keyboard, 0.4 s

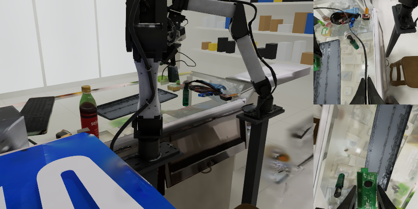R 24 202 1159, -29 96 1, -82 -25 52, 27. L 58 190 1025, 50 66 57, 62 19 -76, 3. Camera 425, 0 33 94, 100 0 0

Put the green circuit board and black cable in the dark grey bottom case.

R> a28 f7 w23 i2 j4 x3 L> a39 f8 w27 i5 e1 j4 x3
